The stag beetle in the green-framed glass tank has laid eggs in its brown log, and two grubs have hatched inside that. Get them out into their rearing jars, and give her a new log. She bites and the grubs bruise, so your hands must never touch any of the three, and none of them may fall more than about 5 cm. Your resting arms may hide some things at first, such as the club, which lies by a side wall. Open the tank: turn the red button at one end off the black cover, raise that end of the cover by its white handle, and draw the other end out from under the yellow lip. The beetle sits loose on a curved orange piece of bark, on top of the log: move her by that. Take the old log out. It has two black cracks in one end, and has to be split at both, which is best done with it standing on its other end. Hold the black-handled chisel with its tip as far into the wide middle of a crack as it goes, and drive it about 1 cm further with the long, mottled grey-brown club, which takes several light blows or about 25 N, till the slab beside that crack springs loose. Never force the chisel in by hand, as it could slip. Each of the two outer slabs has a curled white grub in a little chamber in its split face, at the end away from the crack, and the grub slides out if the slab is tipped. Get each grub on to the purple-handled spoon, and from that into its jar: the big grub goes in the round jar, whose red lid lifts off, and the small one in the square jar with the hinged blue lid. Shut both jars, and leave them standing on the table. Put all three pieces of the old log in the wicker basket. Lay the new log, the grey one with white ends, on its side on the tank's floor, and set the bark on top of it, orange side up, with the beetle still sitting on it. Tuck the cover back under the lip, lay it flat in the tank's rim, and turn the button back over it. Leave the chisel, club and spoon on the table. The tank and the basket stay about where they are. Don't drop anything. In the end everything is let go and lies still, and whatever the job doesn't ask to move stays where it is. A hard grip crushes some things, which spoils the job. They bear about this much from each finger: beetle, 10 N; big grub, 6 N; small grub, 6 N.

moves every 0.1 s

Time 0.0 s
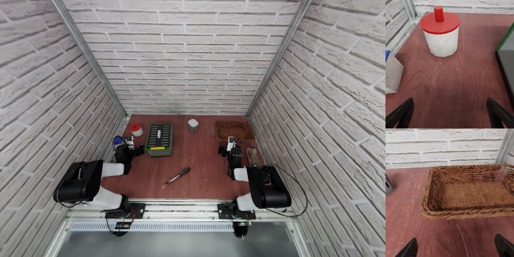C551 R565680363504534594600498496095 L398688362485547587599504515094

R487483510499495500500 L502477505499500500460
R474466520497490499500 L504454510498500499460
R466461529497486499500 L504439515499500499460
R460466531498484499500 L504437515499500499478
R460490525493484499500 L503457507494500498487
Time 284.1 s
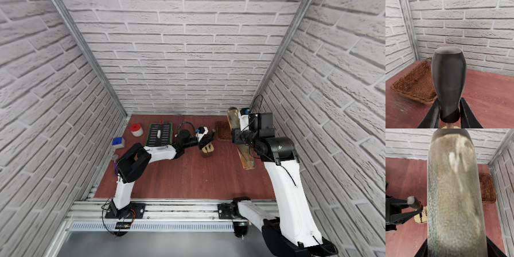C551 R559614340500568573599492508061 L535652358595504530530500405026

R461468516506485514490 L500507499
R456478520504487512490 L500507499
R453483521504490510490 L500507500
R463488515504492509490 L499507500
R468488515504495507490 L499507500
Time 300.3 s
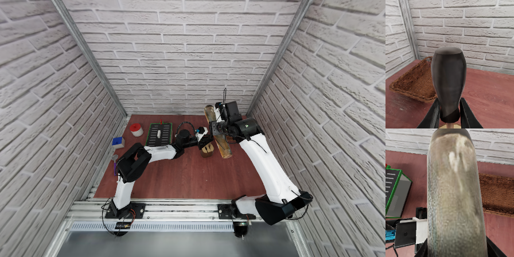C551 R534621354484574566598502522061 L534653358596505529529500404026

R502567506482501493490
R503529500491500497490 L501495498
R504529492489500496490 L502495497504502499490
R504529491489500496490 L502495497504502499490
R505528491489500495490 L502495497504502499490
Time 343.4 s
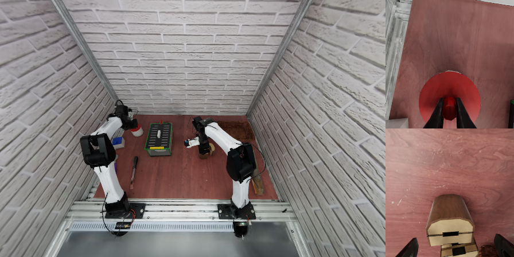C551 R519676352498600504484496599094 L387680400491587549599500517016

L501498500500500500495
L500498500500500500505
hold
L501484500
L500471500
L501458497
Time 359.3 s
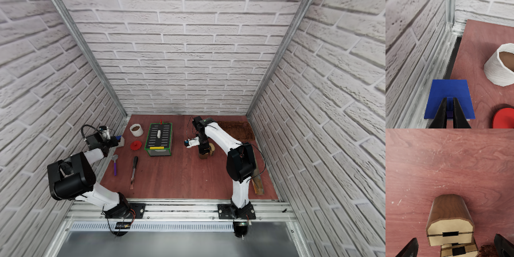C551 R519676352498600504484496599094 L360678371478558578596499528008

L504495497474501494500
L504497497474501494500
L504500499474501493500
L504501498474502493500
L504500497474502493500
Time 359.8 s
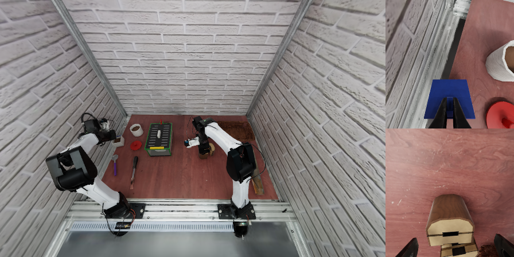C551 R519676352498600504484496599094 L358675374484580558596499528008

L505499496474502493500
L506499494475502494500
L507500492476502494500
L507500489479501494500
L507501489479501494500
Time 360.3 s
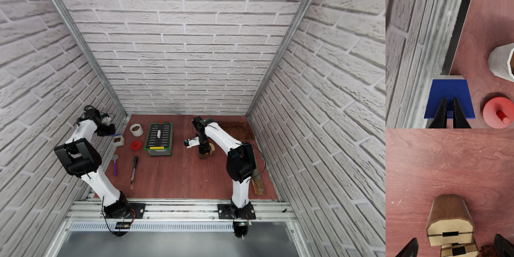C551 R519676352498600504484496599094 L357674378489591539596500527008

L507501490479501494500
L508501489480501494500
L509501486485501495500
L510502481488501496500
L510502480491501497500
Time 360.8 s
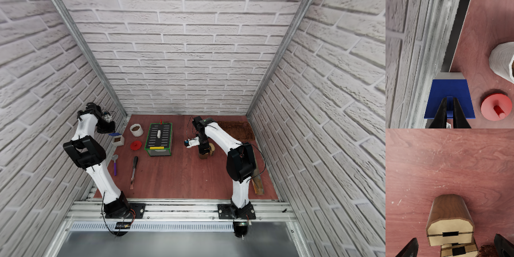C551 R519676352498600504484496599094 L357674380493596526596500527008

L510502483492501497500
L509501484492501497500
L509501485493501497500
L508501486493501498500
L508502487494501498500
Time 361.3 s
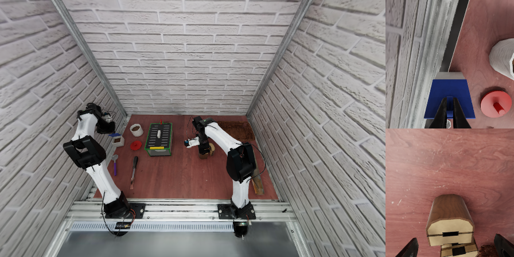C551 R519676352498600504484496599094 L357674379493597524596500527008

L508502487494501498500
L508501487494501498500
L508502487494501498500
L508502487494501498500
L508502487494501498500
L508502487494501498500
L508502487494501498500
L507501488495501498500
L506501489495501498500
L506501489495501498500
L506501489495501498500
L506501490495501498500
L505501490496501498500
L505501491496501498500
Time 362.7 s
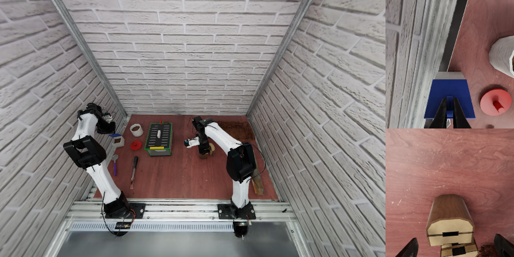C551 R519676352498600504484496599094 L358674378493597523596500527009

L504501492497501498500
L504501492497501498500
L504501492497501498500
L504501492497501498500
L504501492497501498500
L504501492497501498500
L504501492497501498500
L504501493497500499500
L503501493497500499500
L502501495
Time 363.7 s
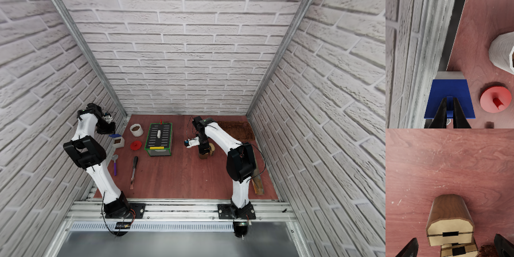C551 R519676352498600504484496599094 L358674377494598521597500525009

L502501496
L501501498
L501501498
L501501498
L501501499
L501501499
hold
L501501499
L501500499500499500537
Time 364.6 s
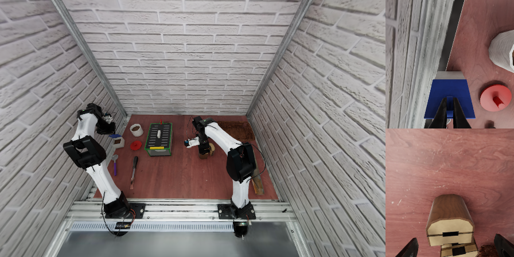C551 R519676352498600504484496599094 L359674377495598521597500525009

L500500500500500500537
L498499504502500501523
L495496510505500502500
L493479515508499503500
L492463518510499504500
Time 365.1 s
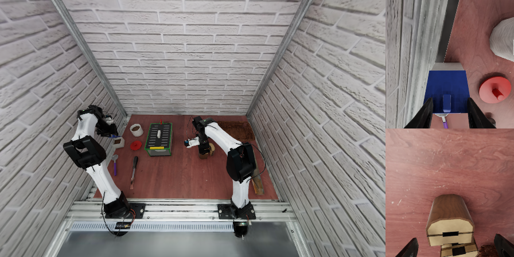C551 R519676352498600504484496599094 L361673373497599515597499525045

L496454503515498505500
L500458487518496506500
L505472471518496505500
L501466478523495506500
L493464488528494508500
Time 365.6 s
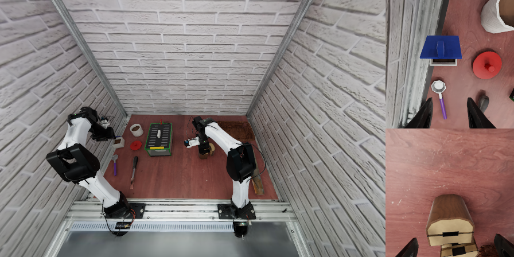C551 R519676352498600504484496599094 L367665358497598519597498526045

L489472501525495507500
L491479499523496507500
L493483496523496507500
L496485485523496507500
L493479495522496507500
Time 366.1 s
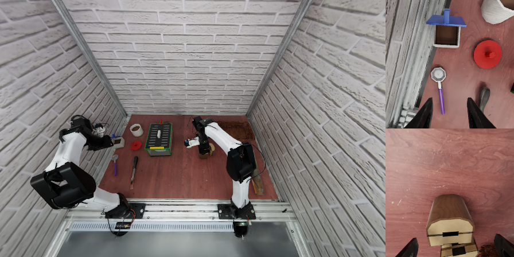C551 R519676352498600504484496599094 L370663343492594533595497531045

L492481498523497509500
L492489497523498509500
L496498486521497509500
L492491495520498509500
L491490499521499510500
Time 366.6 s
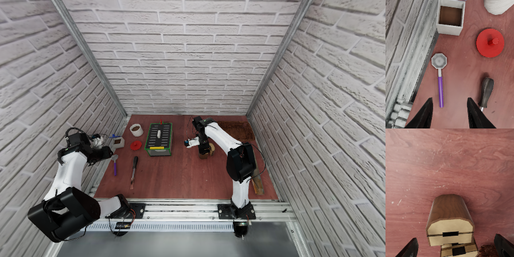C551 R519676352498600504484496599094 L374666331488589544593496535045

L490495499521499511500
L493505490520499511500
L492497498518500511500
L490494499519500512500
L490495498520500512500
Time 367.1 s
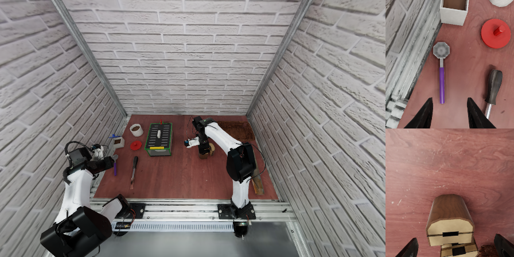C551 R519676352498600504484496599094 L376674320483584552593496538045

L492502490520500512500
L492497496518501511500
L490494502517502511500
L489492506515502511500
L490495505514502511500
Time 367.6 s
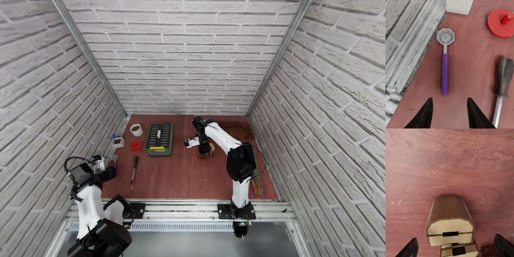C551 R519676352498600504484496599094 L378681312478578558592496540045

L490494506513502511500
L488490508513502511500
L486488511512502510500
L486488514511502510500
L486489515510502510500
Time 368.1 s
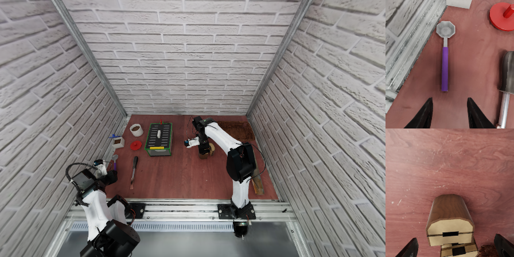C551 R519676352498600504484496599094 L379686309477576561592496540045

L486489515510502510500
L485488515510501510500
L485486515510501510500
L485484515510501509500
L485481515510501509500
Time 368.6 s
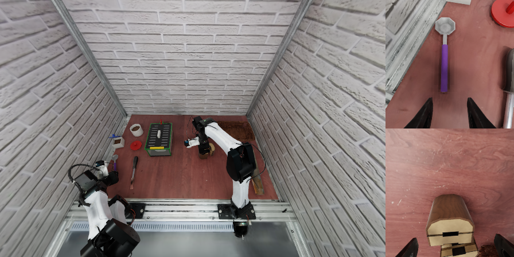C551 R519676352498600504484496599094 L379688309477575562592496539045

L485481515509501509500
L485481514509501509500
L486482514509501509500
L486482514509501509500
L486482514509501509500
L486482513509501508500
L486482513509501508500
L487483512508501508500
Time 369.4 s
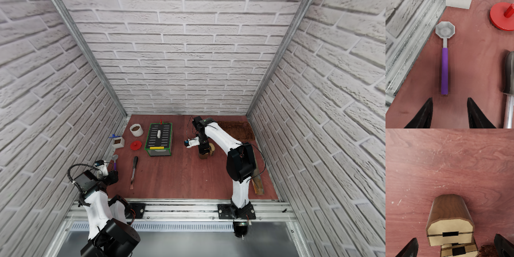C551 R519676352498600504484496599094 L379688310476574563592496539045

L487484512507501508500
L487485511507500508500
L487485511507500508500
L488485511507500507500
L488485511507500507500
L488485510507500507500
L488485510507500507500
L488485511507500507500
L488485511507500507500
L488485511507500507500
L488485510507500507500
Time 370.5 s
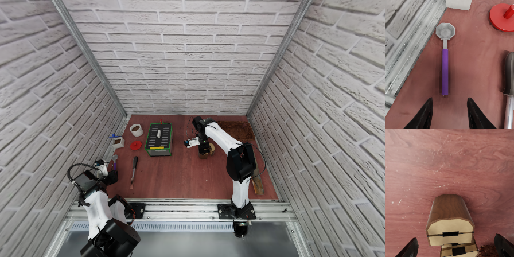C551 R519676352498600504484496599094 L379687310476573564592497539045

L488485510507500507500
L489486510506500507500
L490487509506500506500
L490487509506500506500
L490488508505500506500
L490488509505500506500
L490488509505500506500
L490488508505500506500
L489488508506500506500
L489488508505500506500
L490488508505500506500
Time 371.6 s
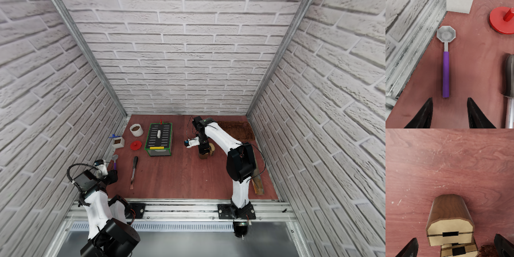C551 R519676352498600504484496599094 L378687311475572565592497539045

L491488508505500506500
L491488508505500506500
L490488508505500506500
L490488508505500506500
L490488508505500506500
L490488508505500506500
L490488508505500506500
L490488508505500506500
L491489507505500505500
L493491506504500504500
L495493504503500503500
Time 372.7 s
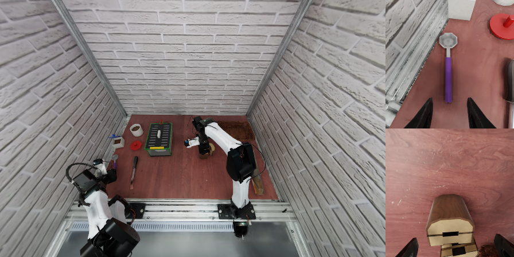C551 R519676352498600504484496599094 L376685312473569567592499539045

L497495503
L498496503
L498496502
L498497502
L498507502
L498518503
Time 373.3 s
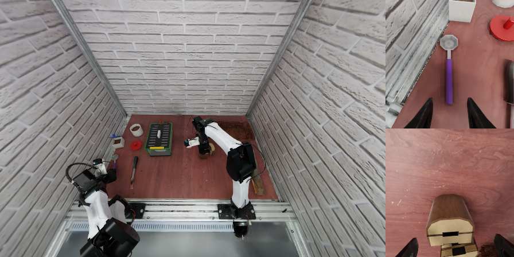C551 R519676352498600504484496599094 L376686313472569567592500539045

L497525504
L496523506
L493513508503499503500
L491502508504499505500
L491500508504498505500
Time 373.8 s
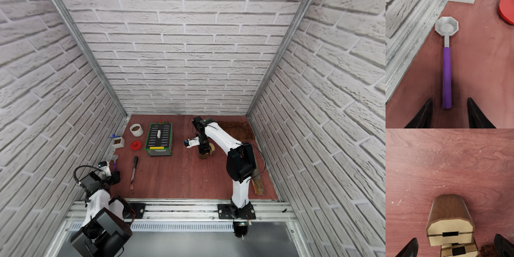C551 R519676352498600504484496599094 L376696313474570566592498538045

L492501507504498504500
L494506505502498503500
L495506503502498502500
L494504504502498503500
L493503504502498503500
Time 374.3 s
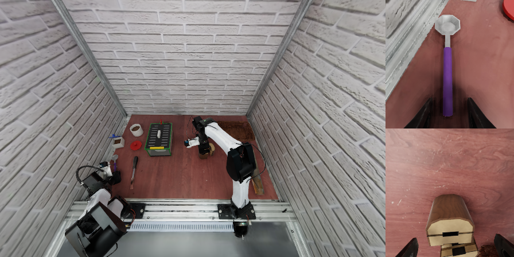C551 R519676352498600504484496599094 L376699314473570567592499538045

L494503504502499503500
L495501503502499502500
L497500501
hold
L500502499
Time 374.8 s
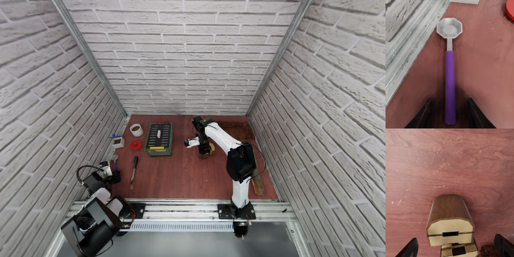C551 R519676352498600504484496599094 L374699315472568568592500538045

L501502499
L501502499
L501502498
L500502498
L500502498
L501502499
L501502499
L501502499
L501502499
L501502499500499500495
L501502498500499500495
L500502498499499500490
L500502498499499499490
L501502498499499499490
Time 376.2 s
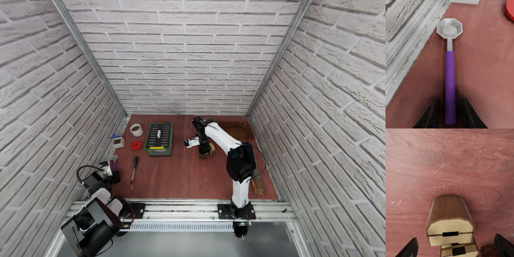C551 R519676352498600504484496599094 L374699315472568568592500538031

L501502498499499499490
L501502498499499499490
L500502498499499499490
L500502498499499499490
L501502498499499499491
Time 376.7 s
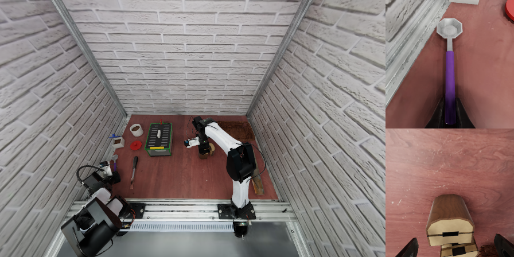C551 R519676352498600504484496599094 L374699315472568568592500538013

L501502499499499499492
L501502499499499499494
L500502498499499499495
L500502498499499499495
L500502498499499500505
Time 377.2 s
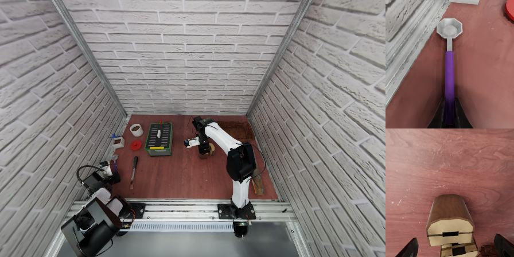C551 R519676352498600504484496599094 L374699315472568568592500538011

L501502499
L500487498
L500472498
L500459499
L498466500
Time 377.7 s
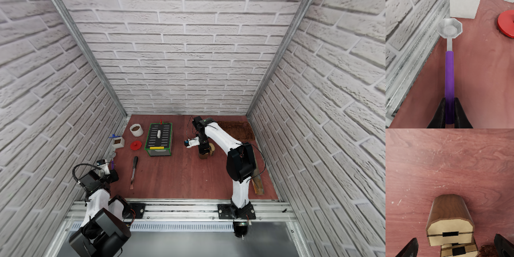C551 R519676352498600504484496599094 L373690316469565569592502538011

L503471498497499497500
L506473495496499495500
L505461497497499496500
L502465499
L508467502499501499500
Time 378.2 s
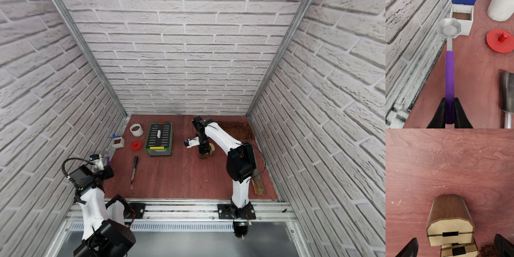C551 R519676352498600504484496599094 L374677316471566569592501538011

L515470503498503498500
L518463505499504498500
L511468504
L516472505500503500500
L523476508499505499500
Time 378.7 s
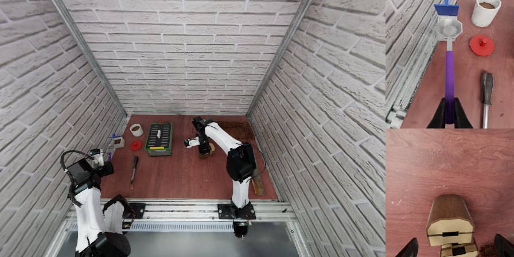C551 R519676352498600504484496599094 L382667319478568570595500530011

L529469512500508500500
L517473509501504501500
L518477507500504501500
L524480507500506500500
L532477510500509500500
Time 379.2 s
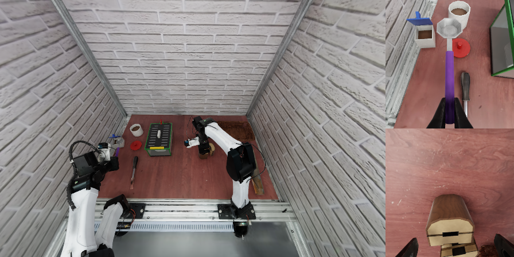C551 R519676352498600504484496599094 L394659323489568572599500515011

L522479508501506500500
L522483505501506501500
L527486503501508501500
L535485504501511501500
L537484503502512500500
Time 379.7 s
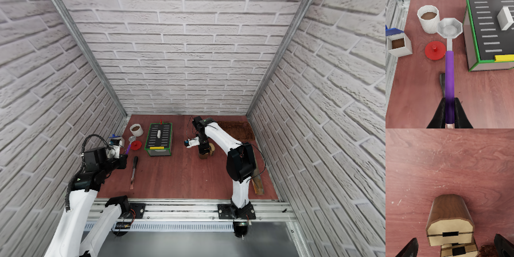C551 R519676352498600504484496599094 L407656325501569572600500498011

L536486501503512500500
L533489500502511500500
L535491498502511501500
L536490496503512501500
L534490496503511500500
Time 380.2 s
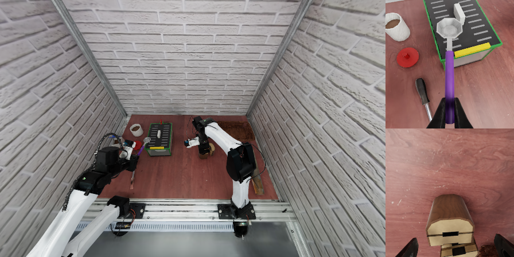C551 R519676352498600504484496599094 L426655324520570569596500473011

L532490494503510500500
L533490492503510500500
L534491490503511499500
L533492488503511499500
L532492486503510499500
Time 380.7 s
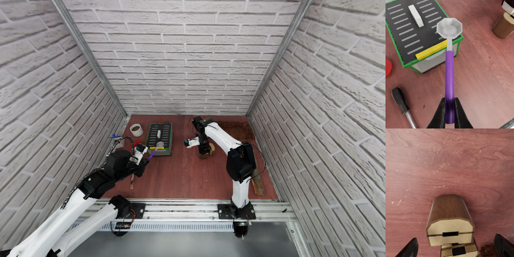C551 R519676352498600504484496599094 L441655317535570563588500452011

L534493484503510499500
L522493491503505499500
L521495492503504499500
L524497491503505498500
L533499486504508498500
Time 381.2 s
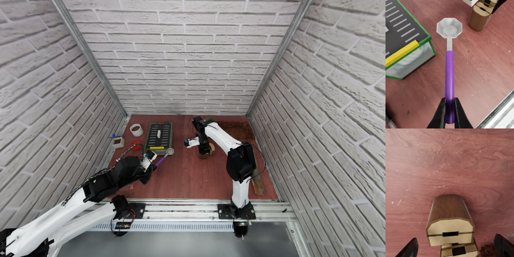C551 R519676352498600504484496599094 L452656310543570557579500439011

L533509488503507498500
L530518493503504498500
L525520498503501497500
R500505499 L521523503504498496500
R501510497500501500500 L518525508505496495500
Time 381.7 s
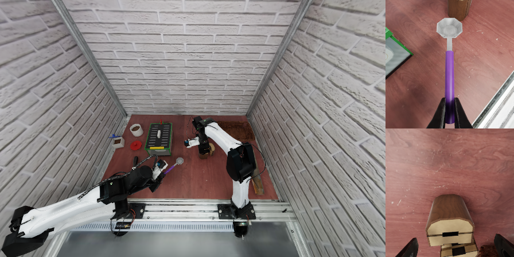C551 R519676352498600504484496599095 L464668303549572549570501429011

R501512496 L514523511505495494500
R501516497 L513524513505494494500
R499515500502502501500 L514523514506494493500
R499514501502502501500 L514520513506494493500
R498513502 L514518513506494493500
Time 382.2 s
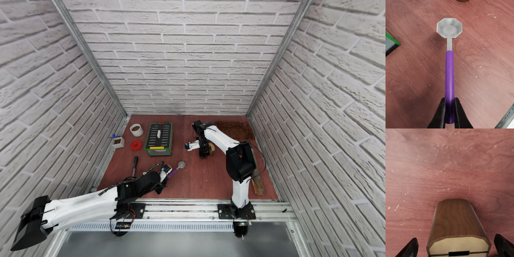C551 R520683350500600502485498599095 L466685304545574550572503431011

R498511503502501501500 L515513515506495492500
R498510502 L513507514506495493500
R499509501 L512504514505496493500
R499508500 L511501514505496493500
R499508500 L509503513505497494500
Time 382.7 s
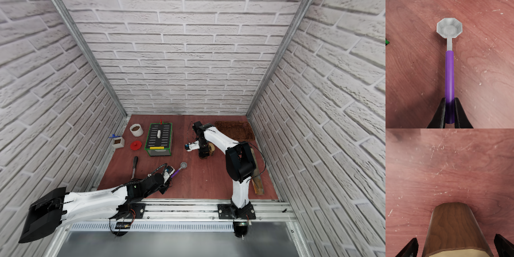C551 R520686351499600504485496599095 L469692306546572552573502432011

R499507499 L507501510504497495500
R499506499 L506499510504497495500
R500506499 L506498510504497495500
R500506498 L505500510504497496500
R500506498 L503502509503498497500
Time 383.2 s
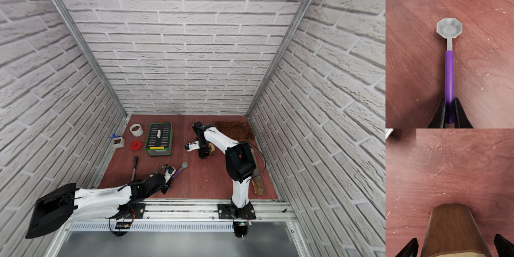C551 R519686352498600504485495599095 L470695307547571552574501432011

R500506498 L503502509503498497500
R500506498 L503501509503498497500
R500506498 L504499507503498497500
R500506498 L504496506503499497500
R500506498 L503495506503499497500
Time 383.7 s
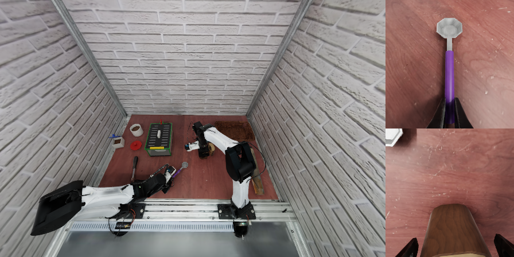C551 R519686352498600505485495599095 L471697308547570553574501433011

R500506498 L502495505502499498500
R500505498 L501496505
R500504498 L501497504
R500502499 L500497504
L501497504
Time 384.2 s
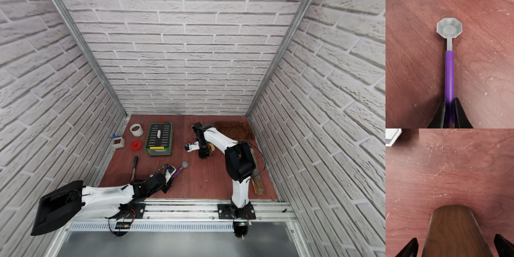C551 R519688351499600504486496599095 L471697308547570554574501433011

L501497504
L501497504
L501497504
L501497504
L501497504
L500497504
L500498503
L500498502
hold
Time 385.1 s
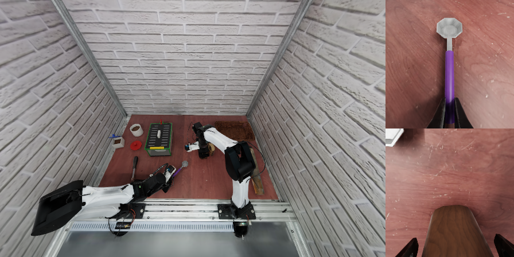C551 R519688351499600504486496599095 L471696309548569554575501434011

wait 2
R500500499500500500495
R500500499500500500495
R500500500500500500490
R500500500500500500490
R500500500501500500490
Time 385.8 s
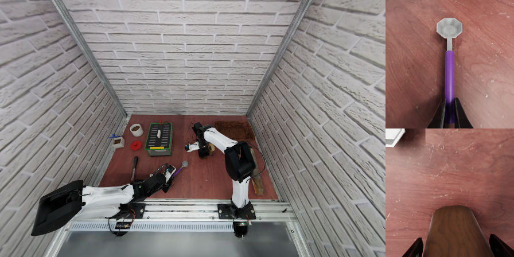C551 R519688351499600503486496599081 L471696309548569554575501434011

R500500500501500500490
R500500500501500500490
R500498501501500501490
R501498501500500500490
R501498501500500500495
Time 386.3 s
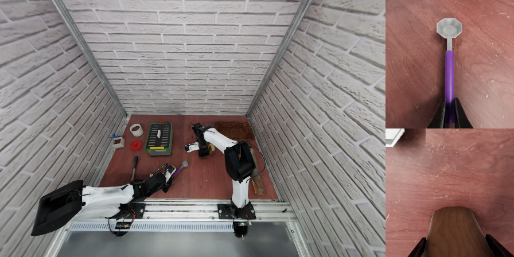C551 R519688351499600504486496599072 L471696309548569555575501434011

R501498501500500500495
R501498501500501500495 L500500500
R501498501500500500505
R493497499
R484496498
R482481498
R482466499
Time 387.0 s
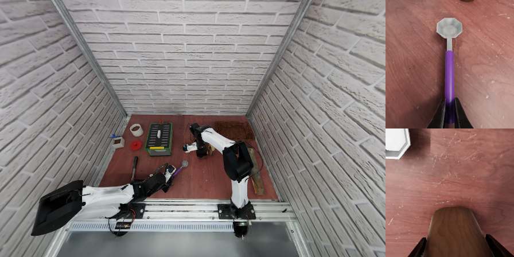C551 R517688350500600503485497599072 L471696309548569555575501434011

R490467500
R492463498501506503500
R492464492499510503500
R484467488500516504500
R476471488501520506500
